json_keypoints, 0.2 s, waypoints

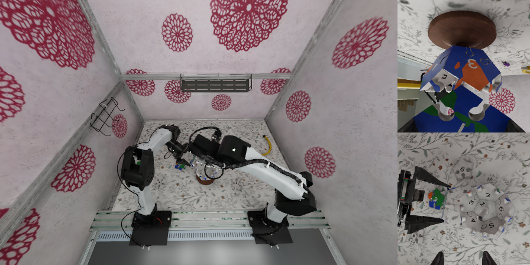R 215 21 293, 49 14 -86, -20 -94 -27, 36. L 280 98 148, -32 -71 -63, 92 -40 0, 79. Camera -56 59 799, 64 0 -77, 0 -100 0
{"right": {"points": [155.5, 3.7, 395.6, 220.1, 47.2, 300.1, 209.0, -5.4, 285.0]}, "left": {"points": [317.7, 183.8, 223.2, 324.9, 78.3, 147.8, 234.3, 118.2, 148.3]}}

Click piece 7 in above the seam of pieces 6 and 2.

{"right": {"points": [155.2, 15.1, 363.0, 222.1, 41.4, 262.9, 210.8, -13.2, 256.7]}, "left": {"points": [318.7, 183.3, 223.2, 306.3, 86.0, 148.2, 253.4, 109.4, 148.9]}}
